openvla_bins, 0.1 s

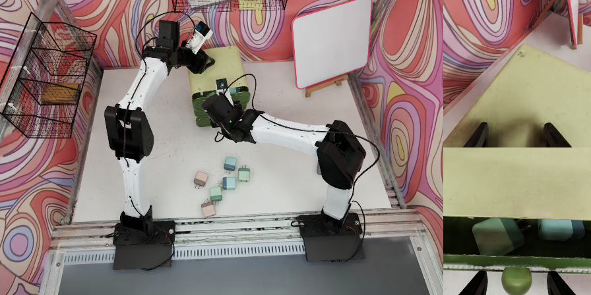R 4 -138 927, -12 -46 88, 98 -17 5, 54. L -50 -313 952, 65 -21 73, 64 67 -37, 51. Camera 933, -2 -47 -88

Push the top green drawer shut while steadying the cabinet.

128 126 129 128 128 128 143 129 127 127 129 129 128 136
